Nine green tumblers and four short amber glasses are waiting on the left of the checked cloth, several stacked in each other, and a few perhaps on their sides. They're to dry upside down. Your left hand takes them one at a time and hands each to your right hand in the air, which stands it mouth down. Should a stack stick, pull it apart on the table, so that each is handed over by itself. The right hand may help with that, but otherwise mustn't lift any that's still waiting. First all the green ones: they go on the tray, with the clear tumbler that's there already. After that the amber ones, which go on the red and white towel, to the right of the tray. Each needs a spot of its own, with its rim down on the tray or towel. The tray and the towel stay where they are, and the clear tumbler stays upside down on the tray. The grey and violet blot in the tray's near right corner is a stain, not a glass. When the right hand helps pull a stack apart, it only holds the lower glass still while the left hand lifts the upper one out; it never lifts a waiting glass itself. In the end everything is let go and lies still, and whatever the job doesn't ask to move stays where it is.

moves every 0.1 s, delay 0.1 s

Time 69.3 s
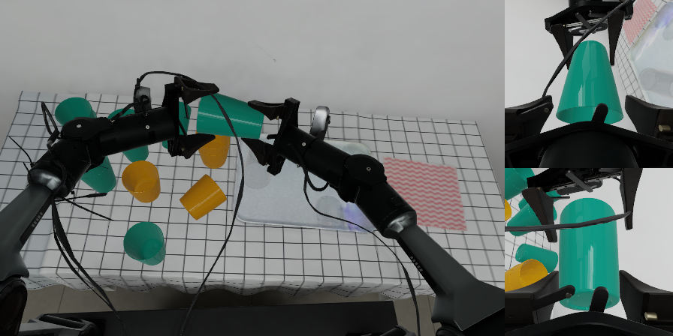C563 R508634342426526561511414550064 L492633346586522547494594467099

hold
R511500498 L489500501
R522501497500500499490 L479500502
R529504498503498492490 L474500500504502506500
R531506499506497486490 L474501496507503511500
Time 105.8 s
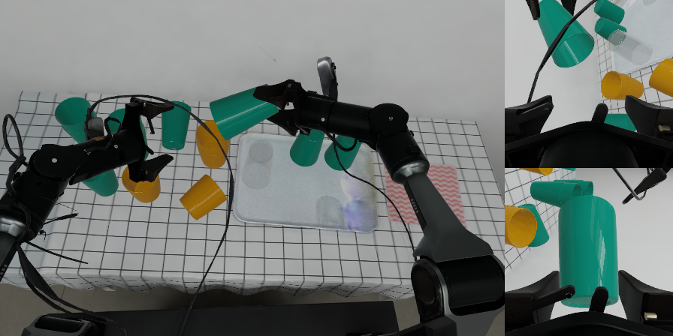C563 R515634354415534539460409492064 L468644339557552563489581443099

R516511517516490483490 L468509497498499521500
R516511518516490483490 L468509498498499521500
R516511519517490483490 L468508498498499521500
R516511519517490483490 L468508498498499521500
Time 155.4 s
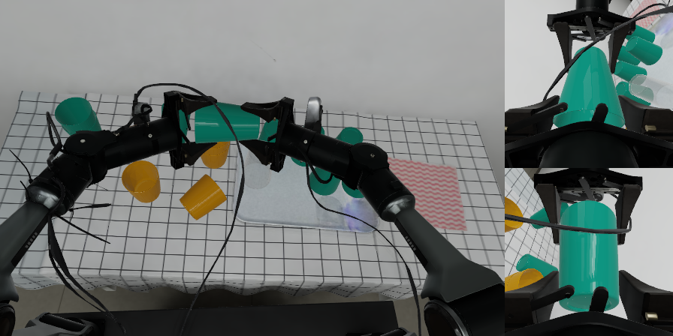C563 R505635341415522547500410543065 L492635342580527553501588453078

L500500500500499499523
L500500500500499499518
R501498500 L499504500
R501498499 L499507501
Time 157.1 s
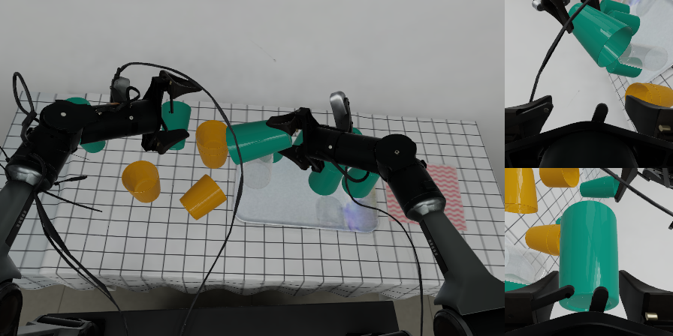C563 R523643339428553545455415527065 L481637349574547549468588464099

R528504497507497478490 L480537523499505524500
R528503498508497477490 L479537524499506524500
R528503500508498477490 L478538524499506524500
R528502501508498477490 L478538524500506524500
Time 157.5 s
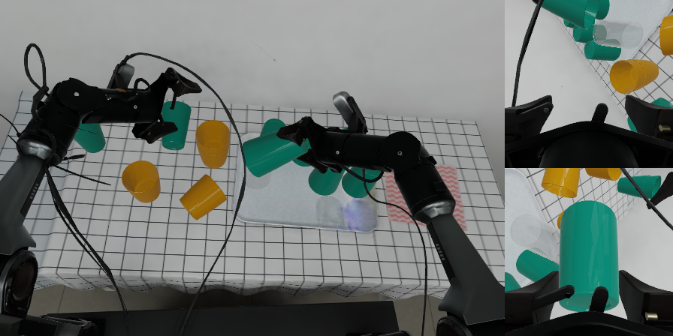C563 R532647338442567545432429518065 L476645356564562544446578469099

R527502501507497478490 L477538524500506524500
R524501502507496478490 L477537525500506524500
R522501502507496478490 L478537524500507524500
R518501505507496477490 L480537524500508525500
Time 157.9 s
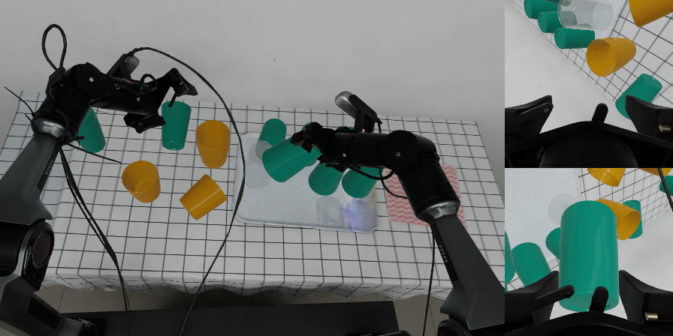C563 R540650338458578546415448510065 L470654364551575541428564474099

R516503507507496477490 L480537524500508525500
R512505511507496477490 L480537524500508525500
R508509515507496478490 L481537524500508524500
R501514518508495478490 L482537524500509524500
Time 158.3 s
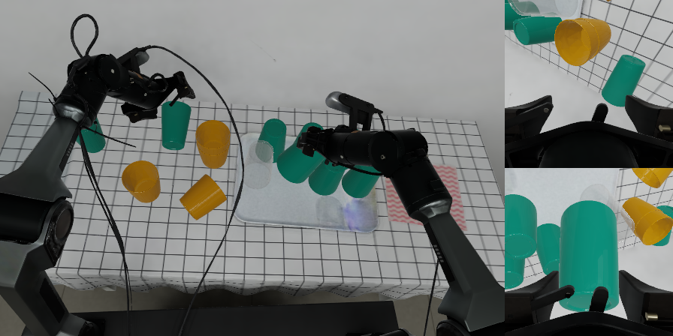C563 R544652340476584549404472500065 L466663372536585539413545482099

R496515521509495478490 L482537523500509525500
R492517522510496481490 L483537522500509525500
R491517521511497485490 L485535520500508524500
R493511515509498491490 L488527514500506518500
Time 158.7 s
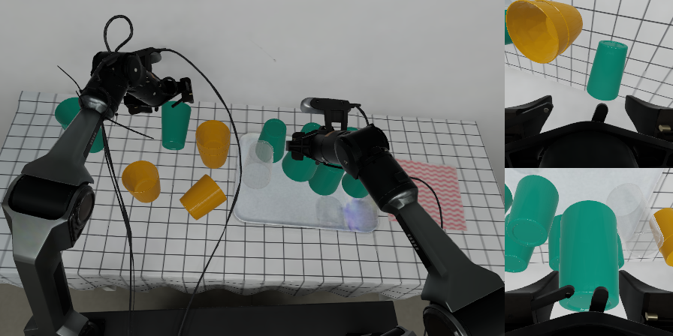C563 R543659346493584554400496492065 L463672379519591537403524491099

R497514509505499496490 L490524510500505514500
R499516506503500499490 L492523509500504512500
R499517505 L494522509500504511500
R499513504 L494520508500504509500
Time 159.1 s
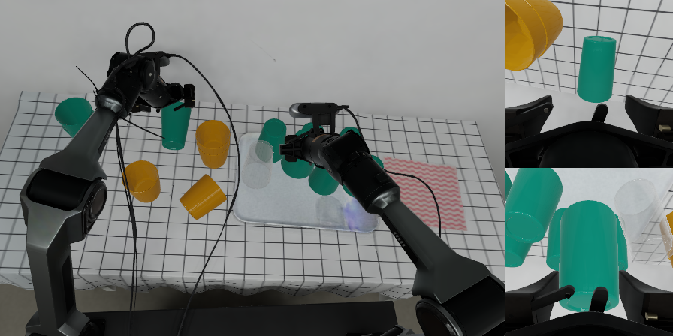C563 R542664347495583556400501490065 L462677381511593536401514495099

R499509503 L494518507500503507500
R499506503 L494517506500502505500
R499506503 L495516507501501504500
R499506503 L495516507501501504500
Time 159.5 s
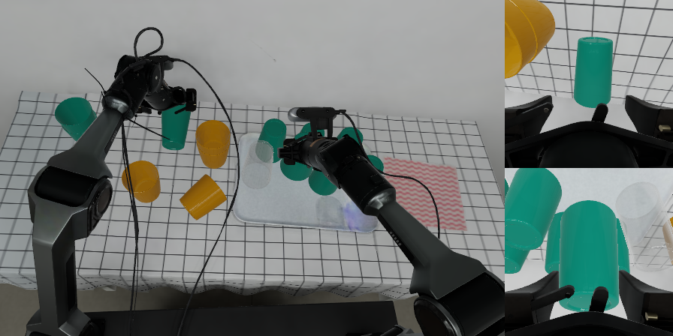C563 R542666347496583556400501491065 L462680381509593535401511497099

R499507503 L496517508501501504500
R499506503 L495518507501501504500
R499504502 L495515507501501503500
R500502502 L496512506502501503500
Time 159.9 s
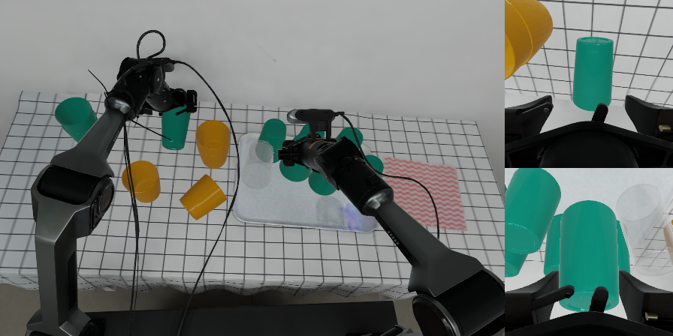C563 R542668348496582556400501491065 L462683382509593534401511497099

R500501502 L495511505501501503500
R499501502 L495511504501501503500
R500501502 L495511503501501504500
R500500502 L495511503501501504500
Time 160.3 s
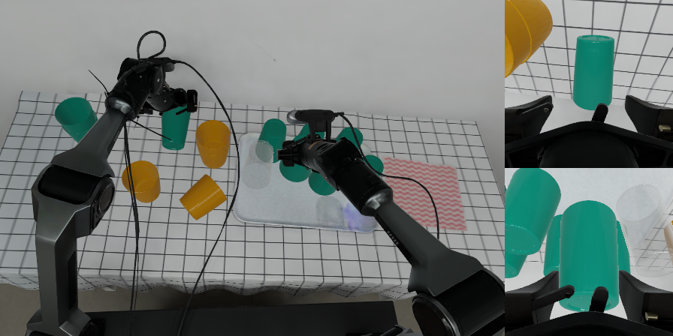C563 R542668348496582556400501491065 L462683383509593535401511497099

R500500502 L495510503500501503500
R500500502 L495510503500501503500
R500500502 L495509503501501503500
R500500502 L495509503501501503500
L495510503500501503500
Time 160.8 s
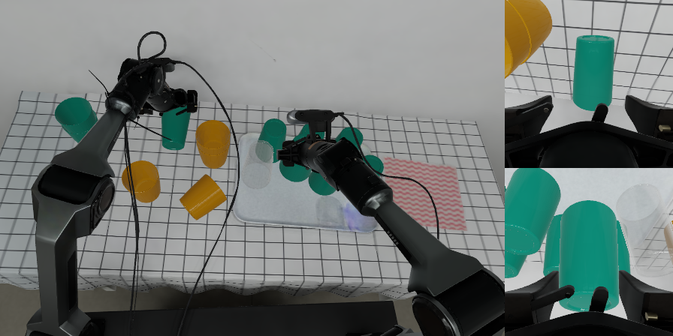C563 R542668348495582557400501491065 L462683382509593535401511497099

L495510503500501503500
L495509503500501504500
L494509503501501504500
L494510503500501503500
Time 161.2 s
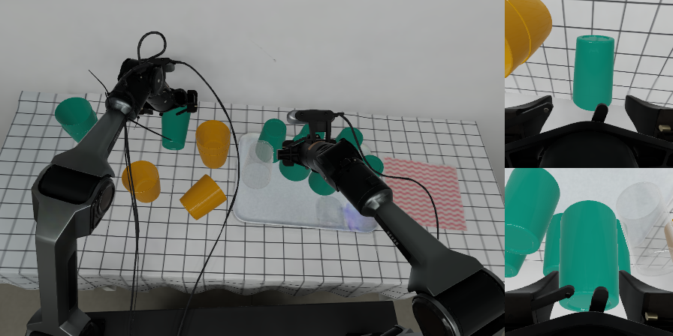C563 R542668348495582557400501491065 L462683383509593535401511497099

L495510503500501503500
L495509503500501503500
L494509503500501504500
L495509503501501504500
L495509503500501503500
L495510503500501503500
L495509503500501503500
L495509503500501504500
L495509503500501503500
L495509502500501503500
L495510502500501503500
R499514500499500500490 L493523506501502505500
R499527500498500500490 L493536510501502506500
R498538501 L493547514501503506500
R498542501497500500490 L493552515500503506500
R498535502 L494546512500503505500
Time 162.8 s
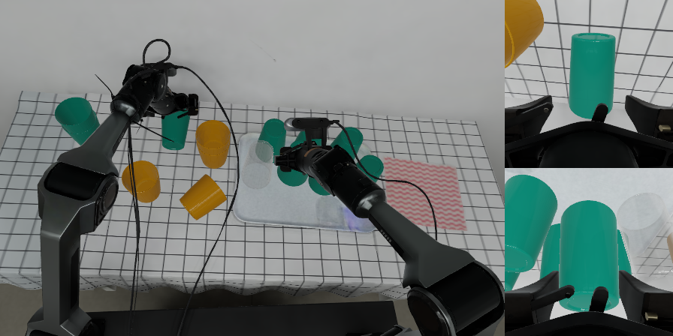C563 R541679348495583555400501491065 L462693385508593536400509498099

R499527502 L494538511501502505500
R500518503 L494528509502502504500
R501513502 L494522507502502504500
R501507502500501500520 L494516505501502504460
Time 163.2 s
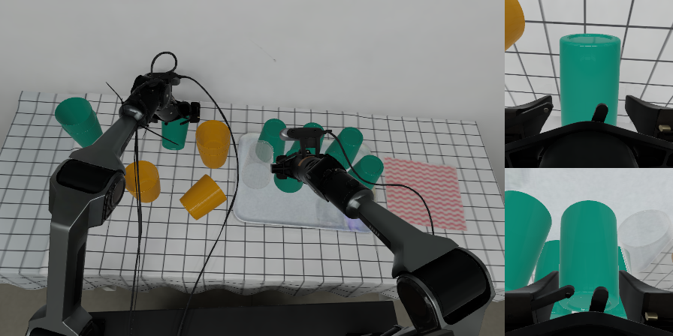C563 R541686348495583555400500490065 L462701388507593536400508499099

R502504501500501500520 L494513503500502504460
R502502501499501500516 L494511502500502504460
R502503500 L494511502501502504460
R502503500 L494511502500501504460
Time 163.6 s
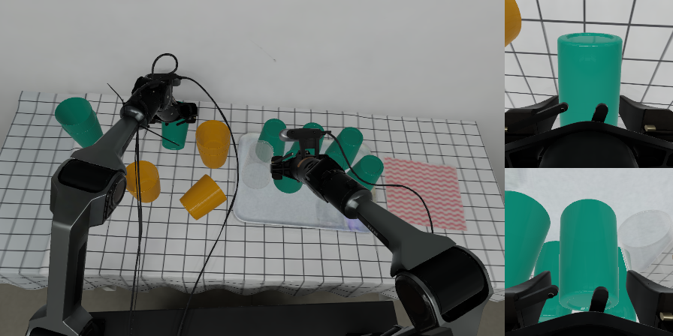C563 R541686348495583555400500490083 L462701388507593536400508499078

R502503500 L494511502500501504460
R502503500 L494510502501502504490
R503493499 L497493501500501502490
R503484498499501499500 L499477501500500500490
R504470498 L497467497499495495490
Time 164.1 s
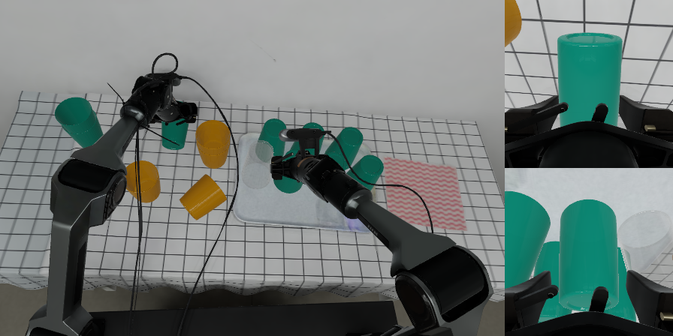C563 R541686348495584554400500491083 L462699388507593535400508499078

R504458497 L494461493499491491490
R503451495502504505500 L491459486498487487490
R503451492503508509500 L487460481496484485490
R503452490503512512516 L488464476494483485490
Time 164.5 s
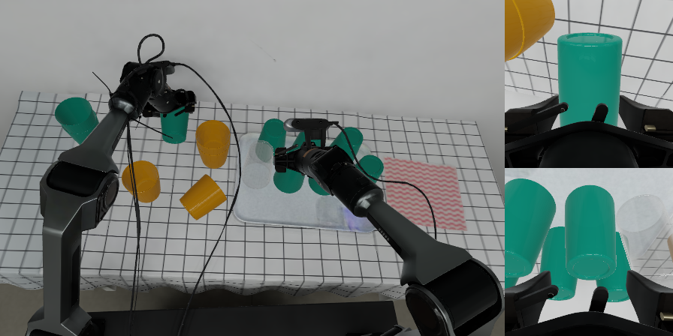C563 R541673347494582556400497494083 L462685384516593534403521487078

R504452489503514513516 L492470472493482485490
R503452487503514514508 L499475471492482485490
R502452486503514515500 L504478472492482485490
R498453485502513516500 L511481474492482485490
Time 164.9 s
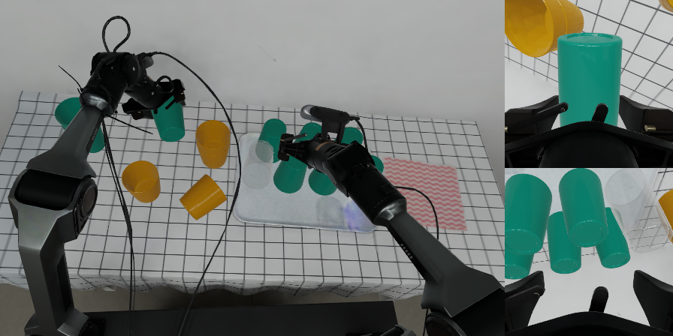C563 R543658344492579561402484509099 L462673375526592530413536466078

R496453485502513516500 L515483474492482485490
R493454485502513516500 L519485476491482485490
R490454486502513516500 L524486477491482485490
R487455487502512516500 L528487477490482485490
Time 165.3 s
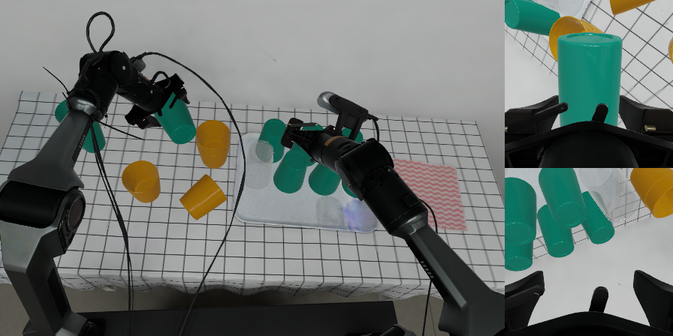C563 R541646341489575565407469520099 L467666368535589529427545448078

R485456488503512516500 L530487477490482485490
R481459489503511516500 L531487478490483485490
R478461489502511516500 L531487479490483486490
R474466491502511516500 L531486481489483486490
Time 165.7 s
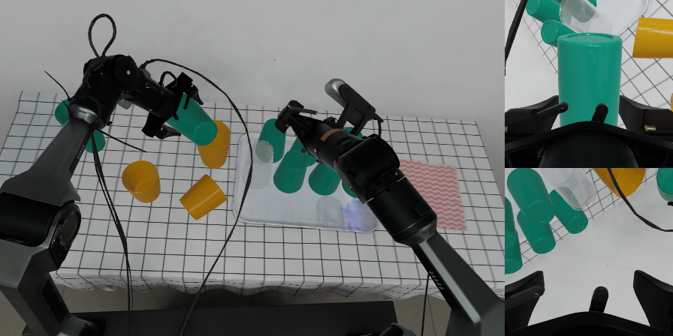C563 R533631338483569570420449531099 L479659359546585526450549429078

R470472493501511515500 L531486482489483485490
R470483496500511514500 L530486484490483486490
R473490498499511512500 L527488486491484487490
R481494499499509508500 L520491492494487490490
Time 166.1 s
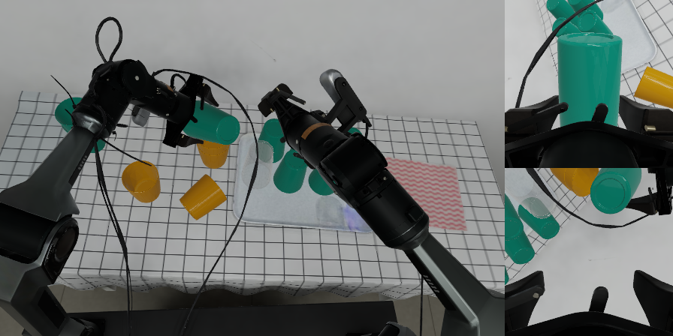C563 R523624337480565574432437537099 L489653353554581524468546417078

R488499500499507505500 L515493495495489492490
R493501501499506503500 L512495497496490493490
R495503502499505502500 L511496498496491494490
R496503501500504501500 L510497499497492495490
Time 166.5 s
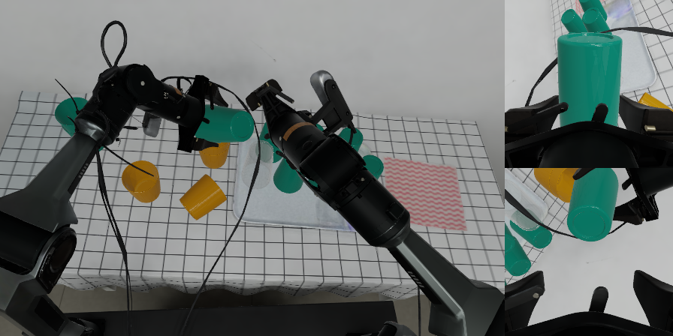C563 R518623337481563575441432543099 L495649349559577524483541410078

R497502501 L507499500498494497490
R497503501 L505499501499495497490
R496505502 L505500501499495497490
R495506502 L505500501499494497490
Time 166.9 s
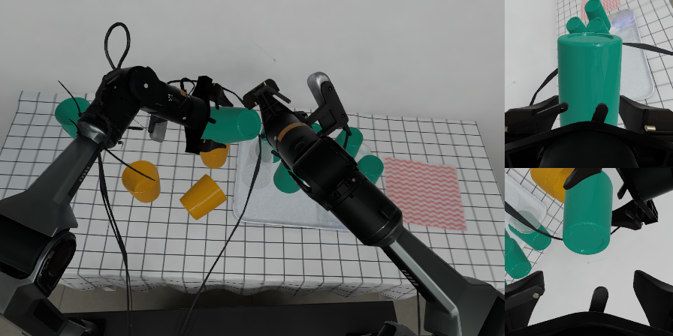C563 R517624338483563576442431544099 L498647347561575524489539408078

R495506502 L505500501499494497490
R495505502 L504500502499495498490
R496503501 L501502503500497499490
R498503500 L499503504
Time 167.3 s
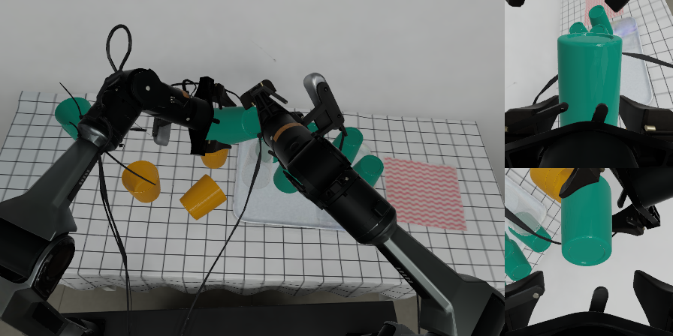C563 R516625339483563576443431545099 L500646346563574525493537407078

R498502500 L499503505
R498502500 L498504505
R499502500 L498504505502498501490
R499502500 L498504505
R499502500 L498504505
R499502500 L498504505
R499502500 L498504505
